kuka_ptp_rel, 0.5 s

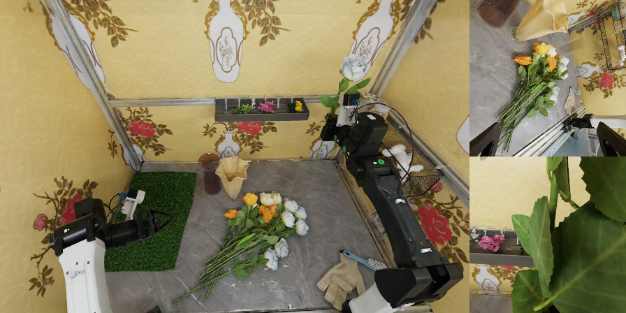R joints 5 95 109 -18 2 0, 505 -272 482, 100 5 -7, 5 -100 1, 1. L joints 27 70 77 -87 60 15, 238 270 306, 49 -72 -49, -14 -62 77, 94. Camera -50 62 877, 70 -2 -72, -3 -100 0

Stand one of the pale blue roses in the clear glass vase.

R: PTP_REL {A1 -0.37, A2 -1.44, A3 -21.89, A4 19.22, A5 -0.39, A6 0.42}
R: GRIP(0.0)
